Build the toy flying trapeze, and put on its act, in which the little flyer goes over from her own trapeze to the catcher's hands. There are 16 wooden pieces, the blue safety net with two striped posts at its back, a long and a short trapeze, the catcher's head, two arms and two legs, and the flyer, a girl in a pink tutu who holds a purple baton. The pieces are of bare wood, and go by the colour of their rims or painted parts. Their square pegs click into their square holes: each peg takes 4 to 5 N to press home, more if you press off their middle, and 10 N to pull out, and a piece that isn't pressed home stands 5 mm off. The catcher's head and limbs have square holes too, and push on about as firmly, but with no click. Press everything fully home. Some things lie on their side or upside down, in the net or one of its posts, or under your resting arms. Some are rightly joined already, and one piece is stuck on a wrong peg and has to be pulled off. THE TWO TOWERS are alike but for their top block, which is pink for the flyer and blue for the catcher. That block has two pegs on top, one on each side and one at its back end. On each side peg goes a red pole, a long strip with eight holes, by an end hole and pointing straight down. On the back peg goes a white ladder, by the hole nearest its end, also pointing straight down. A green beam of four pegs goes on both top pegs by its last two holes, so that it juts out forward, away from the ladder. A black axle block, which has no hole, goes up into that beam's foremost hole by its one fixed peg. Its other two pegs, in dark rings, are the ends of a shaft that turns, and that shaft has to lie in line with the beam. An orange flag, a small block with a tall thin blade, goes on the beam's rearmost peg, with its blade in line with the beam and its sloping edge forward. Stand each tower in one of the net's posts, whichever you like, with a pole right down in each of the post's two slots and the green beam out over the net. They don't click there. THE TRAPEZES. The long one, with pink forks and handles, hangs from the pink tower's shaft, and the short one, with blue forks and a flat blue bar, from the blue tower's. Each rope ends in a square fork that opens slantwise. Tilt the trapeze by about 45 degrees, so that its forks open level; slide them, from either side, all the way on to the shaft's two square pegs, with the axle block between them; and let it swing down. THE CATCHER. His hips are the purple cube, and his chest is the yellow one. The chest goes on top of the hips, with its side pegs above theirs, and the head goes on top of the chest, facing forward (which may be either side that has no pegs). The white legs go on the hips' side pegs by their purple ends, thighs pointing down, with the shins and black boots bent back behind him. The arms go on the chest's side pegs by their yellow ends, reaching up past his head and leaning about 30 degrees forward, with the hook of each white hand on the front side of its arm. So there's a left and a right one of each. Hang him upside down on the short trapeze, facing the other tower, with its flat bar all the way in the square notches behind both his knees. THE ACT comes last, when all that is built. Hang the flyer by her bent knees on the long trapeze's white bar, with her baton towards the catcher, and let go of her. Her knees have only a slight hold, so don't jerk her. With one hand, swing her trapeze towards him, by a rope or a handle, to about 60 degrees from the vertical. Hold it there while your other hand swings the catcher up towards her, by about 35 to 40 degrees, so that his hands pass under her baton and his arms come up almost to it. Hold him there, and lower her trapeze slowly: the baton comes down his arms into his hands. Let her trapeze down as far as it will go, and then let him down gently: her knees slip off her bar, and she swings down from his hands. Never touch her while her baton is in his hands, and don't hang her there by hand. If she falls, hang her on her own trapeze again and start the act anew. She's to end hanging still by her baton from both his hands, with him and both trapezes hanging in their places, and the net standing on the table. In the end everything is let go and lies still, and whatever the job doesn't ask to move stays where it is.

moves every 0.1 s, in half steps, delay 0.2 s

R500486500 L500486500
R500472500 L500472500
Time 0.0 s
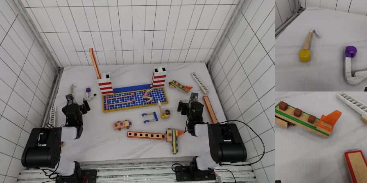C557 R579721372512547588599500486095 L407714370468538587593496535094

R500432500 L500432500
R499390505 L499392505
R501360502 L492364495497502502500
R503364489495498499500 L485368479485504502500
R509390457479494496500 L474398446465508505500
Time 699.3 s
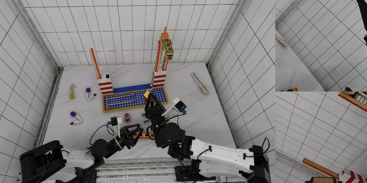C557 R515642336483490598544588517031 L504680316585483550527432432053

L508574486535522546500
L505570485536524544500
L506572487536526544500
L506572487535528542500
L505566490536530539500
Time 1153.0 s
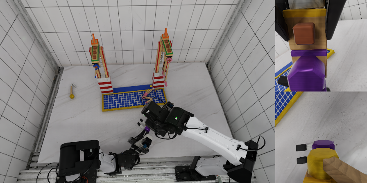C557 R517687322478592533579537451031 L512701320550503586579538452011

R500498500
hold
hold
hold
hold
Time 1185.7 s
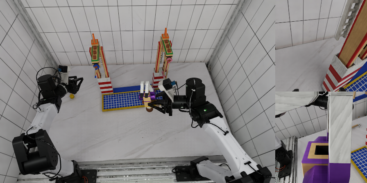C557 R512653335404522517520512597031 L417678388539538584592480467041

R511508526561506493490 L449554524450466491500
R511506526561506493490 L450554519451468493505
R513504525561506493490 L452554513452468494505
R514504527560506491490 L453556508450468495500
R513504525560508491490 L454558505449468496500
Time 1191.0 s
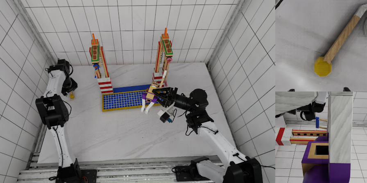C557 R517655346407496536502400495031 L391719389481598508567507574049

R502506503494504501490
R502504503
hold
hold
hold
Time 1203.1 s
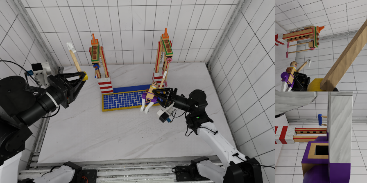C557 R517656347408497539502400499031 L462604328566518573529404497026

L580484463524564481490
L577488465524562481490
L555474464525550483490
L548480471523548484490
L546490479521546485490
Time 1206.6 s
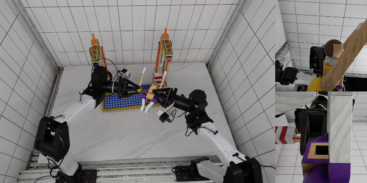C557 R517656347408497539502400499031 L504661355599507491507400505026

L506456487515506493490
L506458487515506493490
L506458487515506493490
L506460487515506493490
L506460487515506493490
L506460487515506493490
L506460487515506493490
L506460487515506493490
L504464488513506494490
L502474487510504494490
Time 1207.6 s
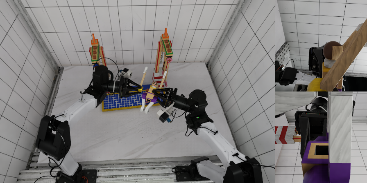C557 R517656347408497539502400499031 L505658355599506490506400502026

L500482488507504496490
L499486491505502497490
L498490489
L498490489
L499490491
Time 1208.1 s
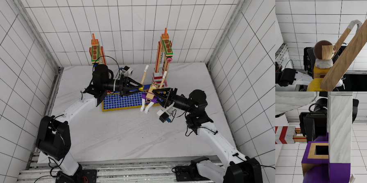C557 R517656347408497539502400499031 L505657355599505489505400499026

L499490491
L499490491
L498490492
L498490492
L498490492
L498492492
L498492492
L500492488502506499490
L503492486504508500490
L505492485504508500490
L507494489504508500490
L506498491
L506500494
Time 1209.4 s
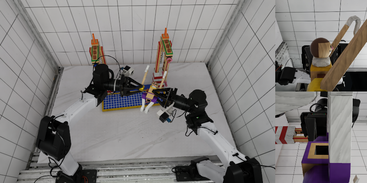C557 R517656347408497539502400499031 L506655353599504486504400496026

L507502496
L507504496
L505504497
L504504500
L503504501
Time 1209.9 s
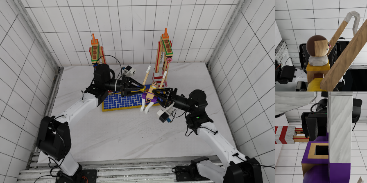C557 R517656347408497539502400499031 L507655352599504485504400496026

L503504501
L503504501
L501504502
L502504503
L502504503
L502504503
L501504502
L502506503
L500504504
L500504504
L500504504
L500504504
L500506504
L500506504
L501504502
hold
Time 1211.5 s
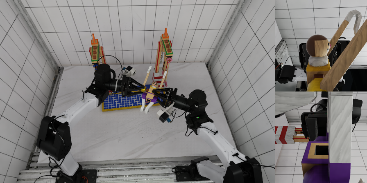C557 R517656347408497539502400499031 L507655352599504485504400496026

L501502502498498501490
L499502503
L499504503
L500502504498496501490
L500502504
L500504504
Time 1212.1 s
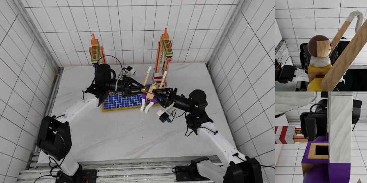C557 R517656347408497539502400499031 L507655352599505485504400496026

L501502502
hold
hold
hold
hold
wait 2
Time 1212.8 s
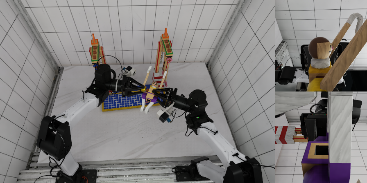C557 R517656347408497539502400499031 L508656353599505486504400496026

L501502497
hold
L502502496
L502502496
L502502496
L502502496
L502502496
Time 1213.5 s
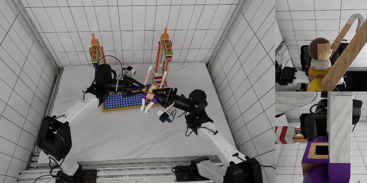C557 R517656347408497539502400499031 L508656352599505486505400496026

L501502497
L501502497
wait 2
R499500498 L501502495
L502504492497502502490
R497502499 L504502491
L503502489
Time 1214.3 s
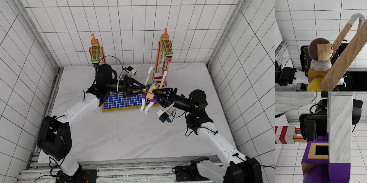C557 R517656347408497539502400499031 L509656352599505486505400497026

L502500492
L500500493
R499500498 L498500497
R500500500 L496500500500498500490
L496500500
L496500500
L496500500
L496500500
L496500500
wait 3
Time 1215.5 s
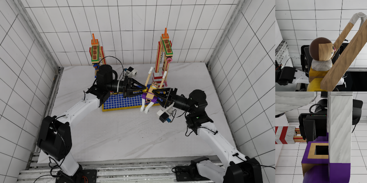C557 R517656347408497539502400499031 L509656352599505486505400497026

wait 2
L501498497
L503498498
L505498497
L505500497
R497500499 L515500486500506500490
R493502497500496500490 L523500472500510500490
R491502496 L528500462500516500490
R487504494 L535502450499520498490
R487502494 L532502452499520498490
R487502494 L530502453497518499490
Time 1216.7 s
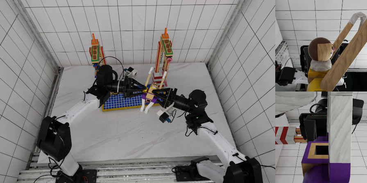C557 R517656347408498539502400499031 L509656351599505487505400497026

R492502498 L521502466500516500490
R492502498 L520502464500516500490
R495502499 L517502473500512500490
R497500499 L510502482500508500490
R498500501 L509502488500506500490
R501500502 L505502492
L506502491
R502498503500500500490 L503502498500502500490
R503498505 L499500503
R505498504500502500490 L497500507500498500490
R506498506 L495500510
R506498506 L498500508
R505498504 L499500505
R505498504 L500500507
R505498504 L499500505
R505498504 L499500505
R505498504 L499500505
R505498504 L499500505
R504498502 L499500505
R504498502 L499500505
R504498502 L499500505
R504498502 L499500505
R504498502 L499500505
R503498501 L499500505
R502498503 L499500505
R502498503 L499500505
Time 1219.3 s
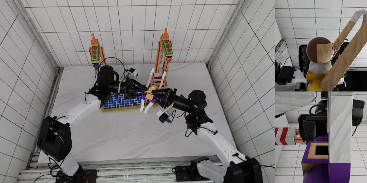C557 R516656347407497538502400499031 L511656350599505485505400498026

R502498503503502501523 L499500505
R502498503501502502523 L499500505
R502498503500502500521 L499500505
R498506501 L503496498
R497508499 L506492494
R497508499 L506492494
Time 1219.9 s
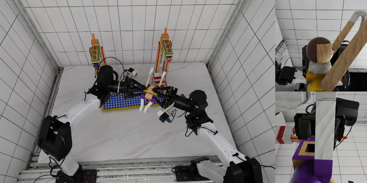C557 R517655347408496538503400496053 L510657351599506486506400499026

R510508494 L506492494
R526510489 L506492494
R538510482 L506492494
R538514477495498499500 L506496494
R530522477492496498500 L506498494
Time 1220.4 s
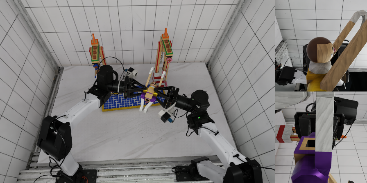C557 R522654346408495539503400494053 L510656352599505486505400498026

R524524478490496499500 L504500495
R519526481488496500500 L504500495
R514530484486496499500 L504500495
R512534488485496498500 L503498493
R512532488485496498500 L503498493
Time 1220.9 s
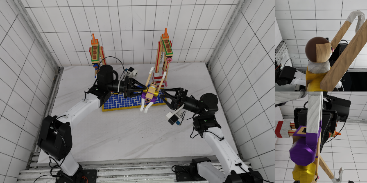C557 R527652343408494539503400491053 L510656352599505486505400498026

R512534488483498499500 L503498493
R508536490483498499500 L503498493
R503538493481498500500 L503498493
R499538498481498500500 L502498496
R497536499481498500500
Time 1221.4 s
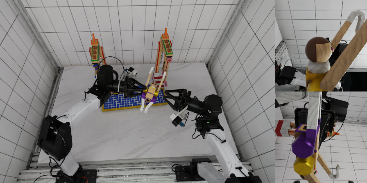C557 R530652342408494538503401490053 L510656352599505486505400498026

R498534501481498500500
R498534501481500500500
R498534501481500500500
R498534501481500500500
R498534501481500500500
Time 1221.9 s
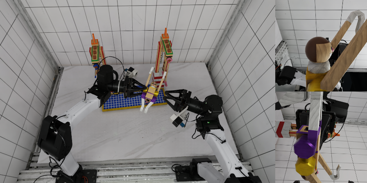C557 R530652341407494537503401490053 L510656352599505486505400498026

R498534501481500500500
R498534501481500500500
R499534503481500500500
R499530503484500500500
R498522501488500500500
R498516501491500501500
R498514501491500501500
R498514501493500500500
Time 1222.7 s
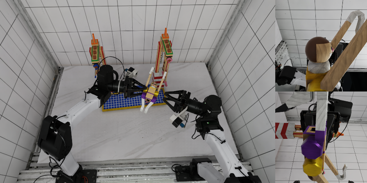C557 R530655341407496538503400495053 L510656352599505486505400498026

R498514501493500500500
R498514501493500500500
R498512501493500500500
R498512501493500500500
R498512501493500500500
R498512501
R498510501
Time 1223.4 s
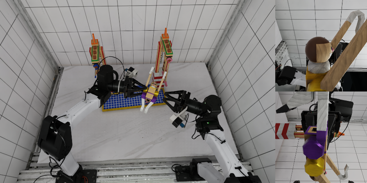C557 R530655341407496538503400496053 L510656352599505486505400498026

R498510501
R498510501
R498510501
R498510501
R498508501
R498508501
R498508501
R498508501
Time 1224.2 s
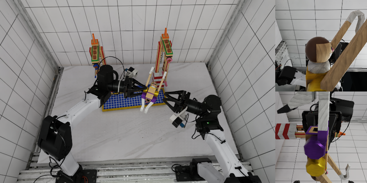C557 R530656342407497538503400497053 L510656352599505486505400498026

R498508501
R499508503
R501506502
R501504502
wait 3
R513488478494504506505
R524472455488506512505
R529464445488508515500
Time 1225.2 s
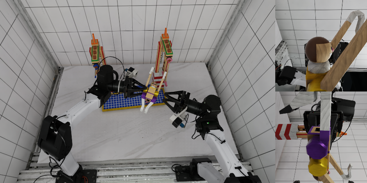C557 R530657341407497538503400499055 L510656352599505486505400498026

R503452444487506522507
R476454449481504530507
R467462462479506531500
R469456465480508540506
R473452472482512546506
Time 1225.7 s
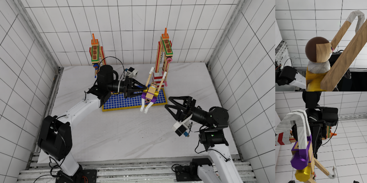C557 R528647326409485540518402504065 L510656352599505486505400498026

R477454474483512553507
R486452481485514556500
R498454485487516559506
R506454487486516562500
R513460487486514562505
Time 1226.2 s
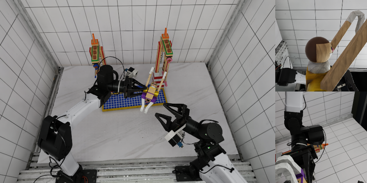C557 R520643317415467541543411517076 L510656352599505486505400498026

R519462489486514565500
R520472490482512563500
R516484492479510562500
R509488506477512554500
R502488515478512549500
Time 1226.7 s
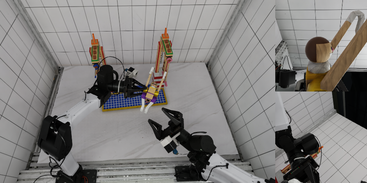C557 R516645313426452547564428527079 L510656352599505486505400498026

R506472522486514539500
R513460520494512532500
R521454511501508525500 L495490499500494500490
R523448500506504525500 L487478498502490499490
R517452497507502519500 L477452493502478496490
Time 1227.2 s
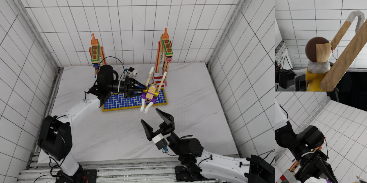C557 R512649317435450557574440532079 L510656352599505487505400498026

R512458497505500516500 L468426489505468492490
R511462495506500513500 L462414483506460487490
R511462495506500513500 L462410483506454482490
R510462496506500513500 L466422486505452478490
R511462495506500513500 L474432488503452475490
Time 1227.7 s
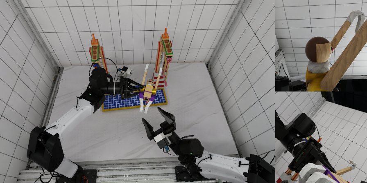C557 R512648317436449557575442532079 L504645347600502504502400494026

R511462495506500513500 L477442489503454470490
R509462495506500513500 L477444489502454466490
R510464496506500513500 L476450487502456461490
R511462495506500513500 L474450485503456456490
R510464496506500513500 L473458483503458451490
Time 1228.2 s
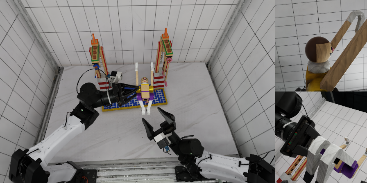C557 R512648317436449557575442532079 L501638339595488527490401490026

R509464495507500512500 L472462482503460447490
R509464495507500512500 L471472480499466444490
R509464495506500510500 L470476481497470445490
R509466495506500510500 L468472487499476452490
R509466495506500510500 L470470493502480457490
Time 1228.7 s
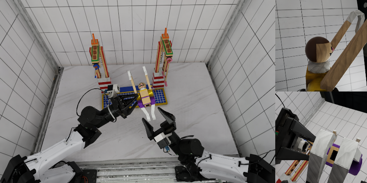C557 R512648317436448557575442532079 L501641330584468545470405489026

R509466495506500510500 L472468496502484461490
R509466495506500510500 L479478496501488467490
R509466495506500510500 L487490498498492473490
R509468495506500510500 L491498501496494479490
R507478496504500507500 L493498504498496482490
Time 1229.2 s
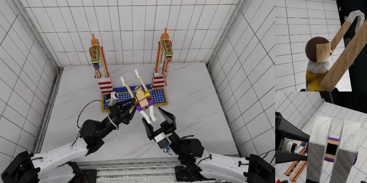C557 R513646317437447557576443531079 L499640328575456550457411486026

R503488498 L496500509500498484490
R502496499 L499500510499498487490
R502496499 L500498507498500489490
R502496499 L498496504498500489490
R502496499 L497492502499500491490
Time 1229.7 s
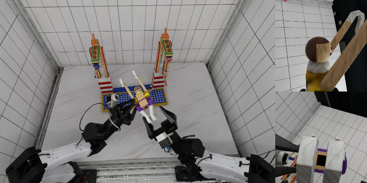C557 R513644317439445556578445530079 L499642329571453553453413486026

L499496503498500492490
L500498504499500494490
hold
L500500504
L502500503
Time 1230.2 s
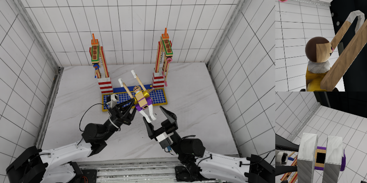C557 R514644316439444556578445530079 L498641329570451553451414485026

L502502503
L502502503
L503502505
L503502505
L503502505
L500502504
L500500504
L500500504
hold
